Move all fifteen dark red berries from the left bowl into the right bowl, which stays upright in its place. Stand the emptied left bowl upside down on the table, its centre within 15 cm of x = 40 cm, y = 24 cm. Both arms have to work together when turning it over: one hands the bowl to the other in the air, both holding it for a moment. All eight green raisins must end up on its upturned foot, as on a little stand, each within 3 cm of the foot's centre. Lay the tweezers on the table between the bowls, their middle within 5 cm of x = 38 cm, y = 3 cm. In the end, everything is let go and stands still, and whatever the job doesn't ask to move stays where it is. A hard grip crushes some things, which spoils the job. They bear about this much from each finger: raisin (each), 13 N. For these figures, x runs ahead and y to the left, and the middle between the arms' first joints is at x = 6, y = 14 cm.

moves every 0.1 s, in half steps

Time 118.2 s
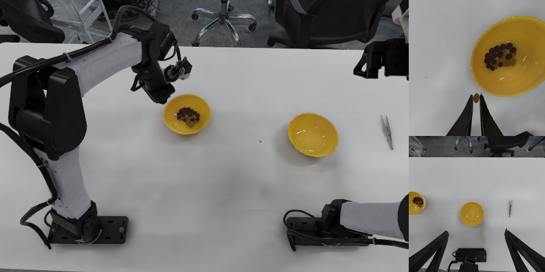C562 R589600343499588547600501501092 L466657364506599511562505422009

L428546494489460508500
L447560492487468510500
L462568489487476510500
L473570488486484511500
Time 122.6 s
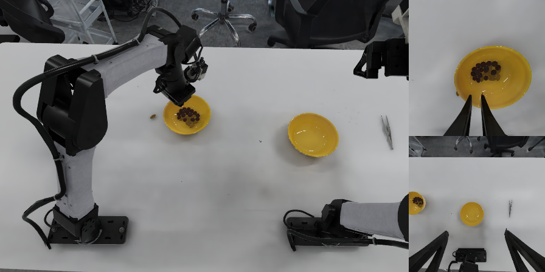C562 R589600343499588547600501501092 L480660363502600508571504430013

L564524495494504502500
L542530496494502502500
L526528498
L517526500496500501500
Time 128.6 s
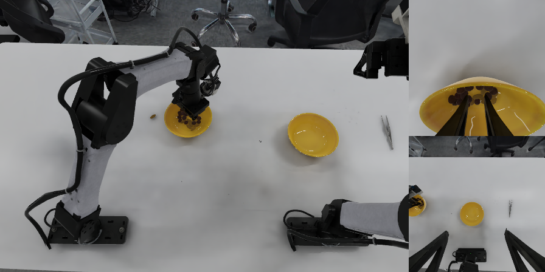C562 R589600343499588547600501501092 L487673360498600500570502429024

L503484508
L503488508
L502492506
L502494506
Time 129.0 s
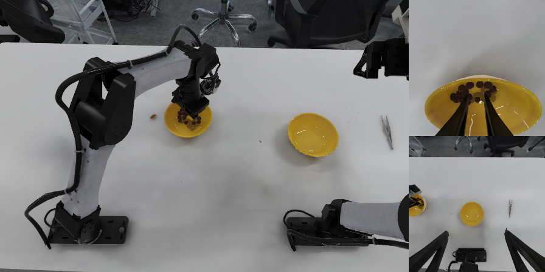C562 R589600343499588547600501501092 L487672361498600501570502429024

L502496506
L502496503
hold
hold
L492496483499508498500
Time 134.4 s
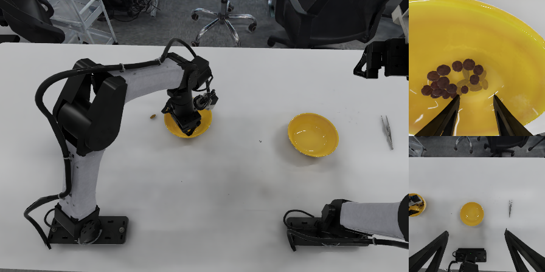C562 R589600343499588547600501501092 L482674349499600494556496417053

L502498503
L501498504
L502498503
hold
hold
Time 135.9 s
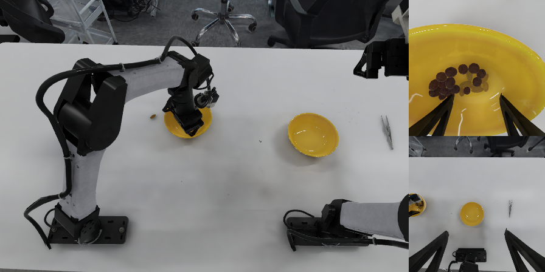C562 R589600343499588547600501501092 L483674351499600495556497417074

L494478509506502498460
L491476514508502501460
L489472516511502502476
L492472516510502500493
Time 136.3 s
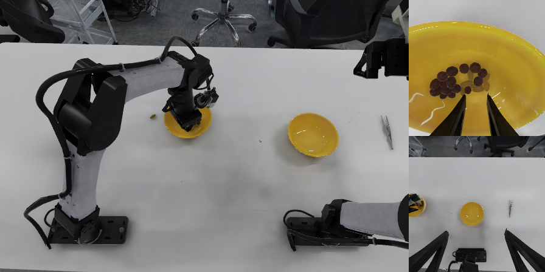C562 R589600343499588547600501501092 L483674351498600496556498417031

L489474518510502500500
L488476521511502502500
L486476525511502502500
L486478525511502502500
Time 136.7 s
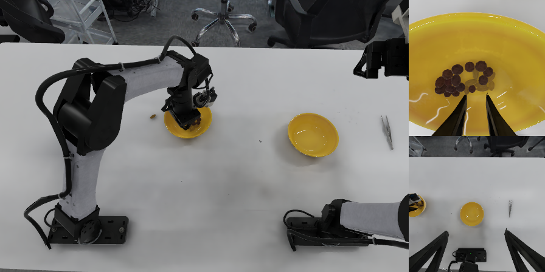C562 R589600343499588547600501501092 L481674352496600498557500418029

L491478522510504500500
L494478519510504500500
L498478514509504498500
L500478513508504497500
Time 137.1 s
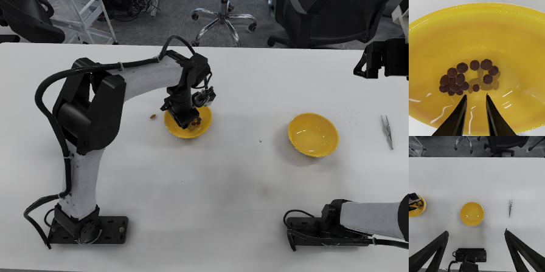C562 R589600343499588547600501501092 L480674353494600499557502418029

L500478513508504497500
L501478512508504497500
L501478512508502497500
L501478512506502495500
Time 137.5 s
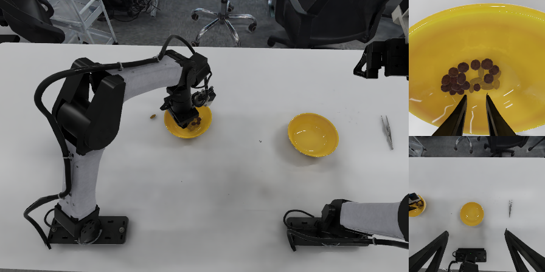C562 R589600343499588547600501501092 L480673353494600500556503417029

L502480509505500496500
L502486506
L504494502
hold
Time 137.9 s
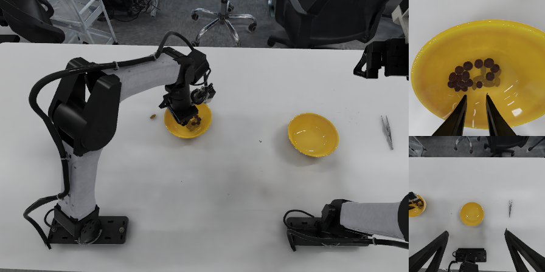C562 R589600343499588547600501501092 L480671354495600502555504417029

hold
hold
hold
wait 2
L496500501500506497485
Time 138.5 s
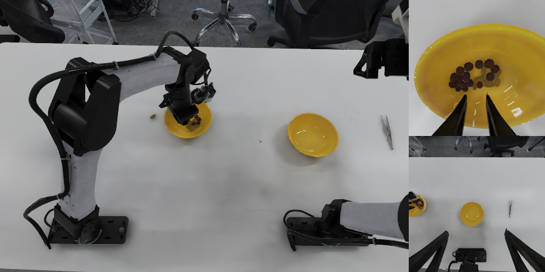C562 R589600343499588547600501501092 L480671355496600502555504417025

L491500504502510496485
L490502503502510496493
L488506497499506498500
L486524488494504502500
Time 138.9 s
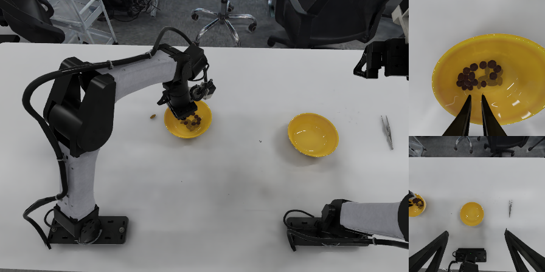C562 R589600343499588547600501501092 L480669357498600506553506415014

L488532487492502503500
L488538487491502504500
L489542486491502504500
L488548484489502506500
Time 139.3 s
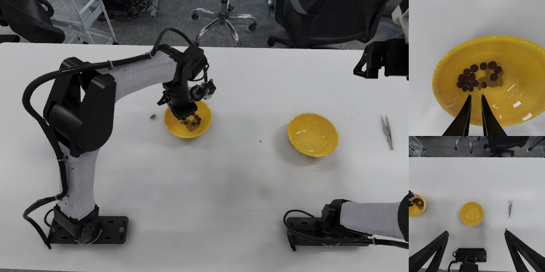C562 R589600343499588547600501501092 L480669358499600507552506415014

L487552482488500507500
L486554481486500508500
L486554481486500508500
L486552481488500507500
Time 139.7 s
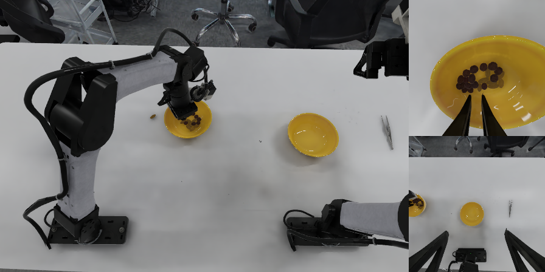C562 R589600343499588547600501501092 L480670357499600506552506415014

L487548482488500507500
L486548481488500507500
L487540482489500506500
L492524489492500503500
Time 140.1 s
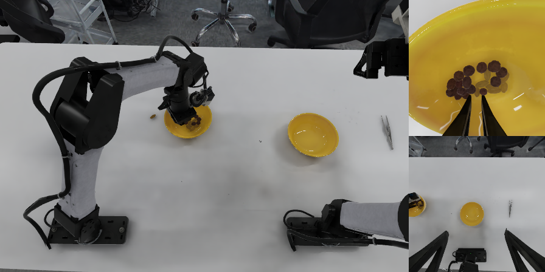C562 R589600343499588547600501501092 L478675355495600502552504415014

L499508498
hold
hold
hold
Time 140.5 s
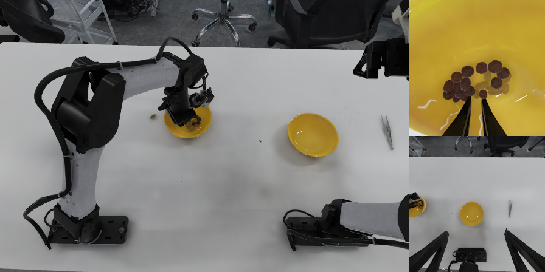C562 R589600343499588547600501501092 L478676355495600501552503415014

hold
L501498502502500499494
L501498502502500499494
hold
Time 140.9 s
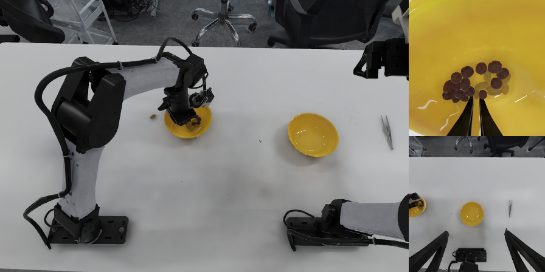C562 R589600343499588547600501501092 L478676355496600501552503414008

hold
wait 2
L505464506509500496500
L507428512517500490500
L510394517525500484500
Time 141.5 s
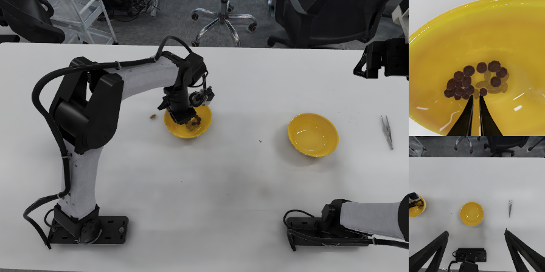C562 R589600343499588547600501501092 L479673356498600504552504415008

L514370522530500480500
L509404516524500485500
L503446508514500492500
L501476502505500496500
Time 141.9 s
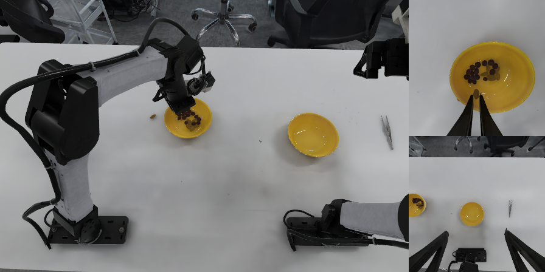C562 R589600343499588547600501501092 L480661358504599514552509415008

L500482500
L501482502
L501482502
L501482502
L501482502
L501484502
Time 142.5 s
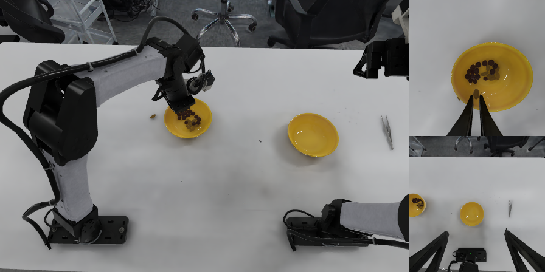C562 R589600343499588547600501501092 L480660358505599515552510415008

L500490500
hold
hold
hold
L473496508500494500500
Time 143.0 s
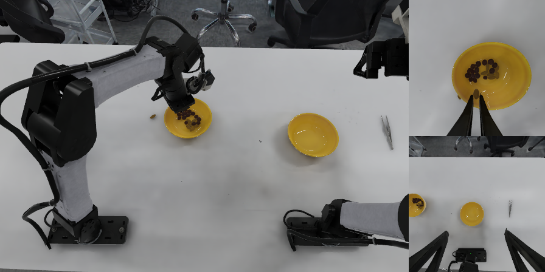C562 R589600343499588547600501501092 L480659358505599515552510415008

L442496513498490501500
L418498516497486502500
L434506505495490504500
L436516498492492506500
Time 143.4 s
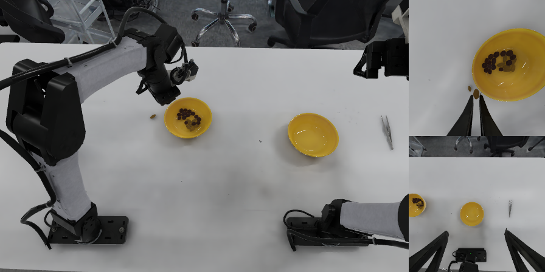C562 R589600343499588547600501501092 L470656363505599517559511420008

L432520496489490506500
L420518500489488506500
L418530501489488506500
L426544501486490505500
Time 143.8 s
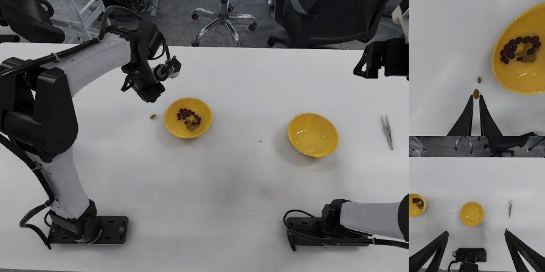C562 R589600343499588547600501501092 L456658365501599513566509425008

L446564495484494505500
L467576492482496506500
L482586486482500506500
L490588483479500506500
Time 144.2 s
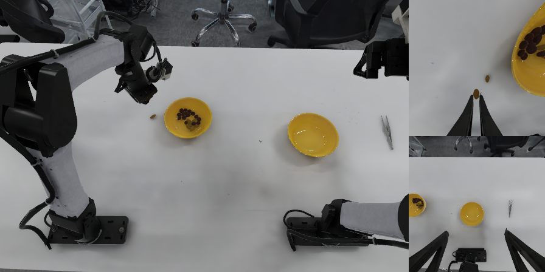C562 R589600343499588547600501501092 L451662366500599511568508427008

L492578483482500506500
L495570486484500505500
L496564485485500504500
L495562484485500504500
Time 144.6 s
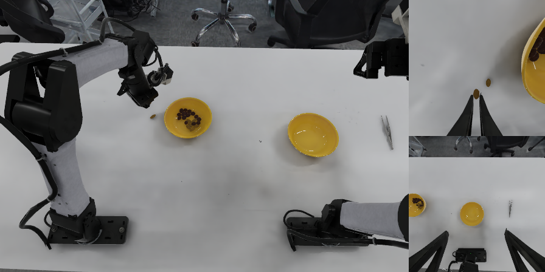C562 R589600343499588547600501501092 L450667366499600507568506427008

L495560484485500504500
L494562482485500504500
L495562484485500504500
L496556481486500505500
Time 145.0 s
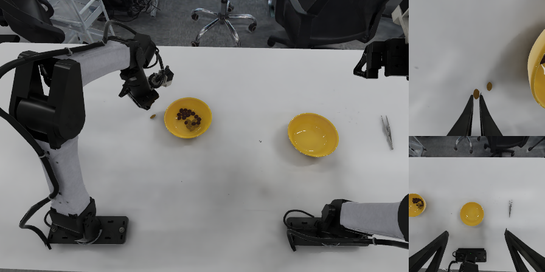C562 R589600343499588547600501501092 L450671366499600505568504427008

L496550481488500504500
L497544482490500503500
L496544481488500504500
L496542481488500504500
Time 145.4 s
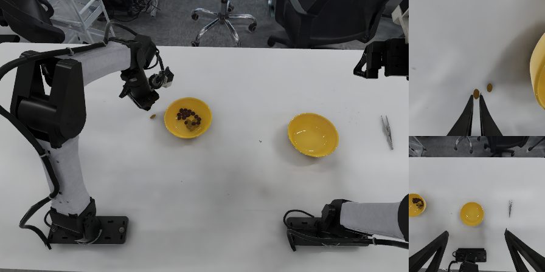C562 R589600343499588547600501501092 L450671366499600505568504427008

L497542482488500504500
L496536485490500503500
L498520491
L500508497
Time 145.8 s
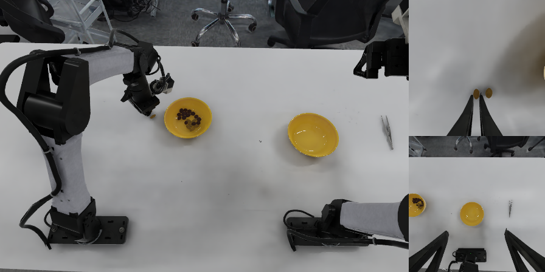C562 R589600343499588547600501501092 L450676364497600499568501426008

hold
hold
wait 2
L502500499500500500506
L500500500500500500506
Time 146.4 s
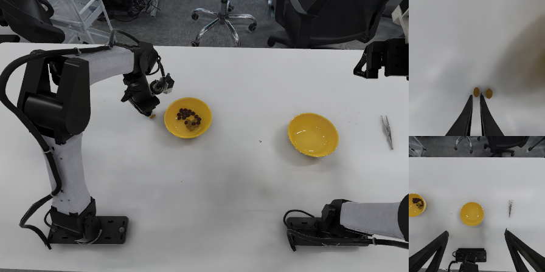C562 R589600343499588547600501501092 L450677364497600499568501426012

hold
hold
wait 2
L503462508512500496500
L505422516522500493500
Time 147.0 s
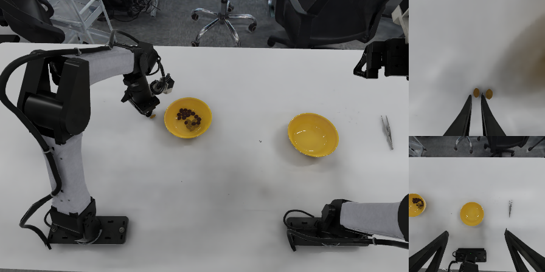C562 R589600343499588547600501501092 L450676364497600500568502426013

L508390521531498492500
L513366528539496489500
L520392517528482491500
L525426506517468492500
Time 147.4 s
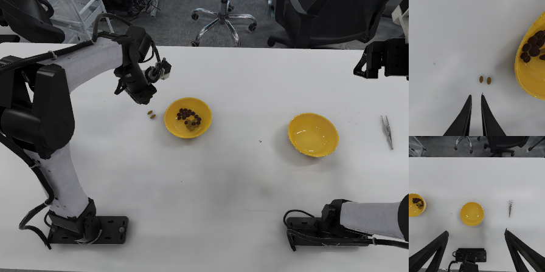C562 R589600343499588547600501501092 L451663367501599514569509428013

L534454499507456492508
L540456500505448494508
L542458506507442492500
L540464507507440492500
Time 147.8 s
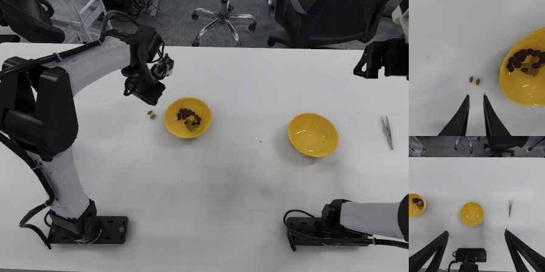C562 R589600343499588547600501501092 L457660365502599513583506444021

L538474504502438493500
L537480503501438494500
L537484503501438494500
L537486503501438494500
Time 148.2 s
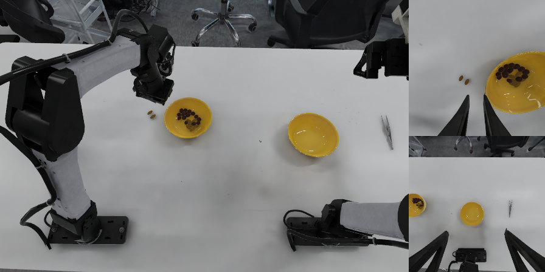C562 R589600343499588547600501501092 L464659364501599511596502472021

L537486503501438494500
L537486503501438494500
L537486503499438496500
L538486501499438496500
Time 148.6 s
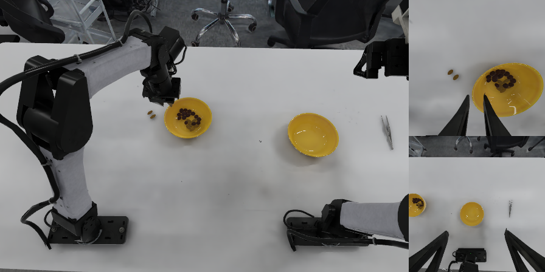C562 R589600343499588547600501501092 L469660362501600509600499496021

L540486503501438494500
L540486500501438494500
L540486500501438494500
L540488500499440496500
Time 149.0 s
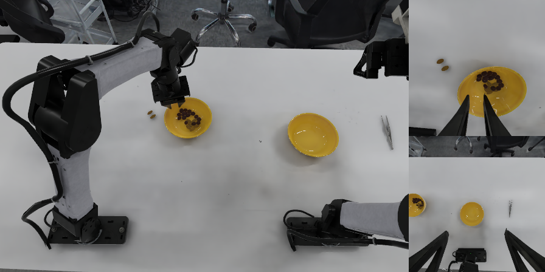C562 R589600343499588547600501501092 L476660361501600506596497527021

L540494500498440494500
L539498499498442494500
L536506498496446495500
L536514498498448497500
